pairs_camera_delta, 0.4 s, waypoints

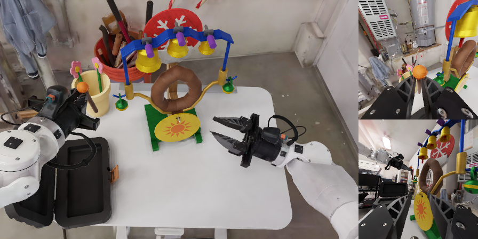R 91 17 845, -93 -34 -9, 27 -84 46, 33. L -213 -60 754, 23 -55 80, 94 34 -4, 11. Camera 868, 3 -56 -83

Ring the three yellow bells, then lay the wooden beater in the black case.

R: position x=-33 y=+26 z=-8 rotation rx=-2.0 ry=-1.4 rz=-7.2 grip=-5 | L: position x=+38 y=+14 z=-16 rotation rx=-6.1 ry=+8.3 rz=+5.4 grip=-11
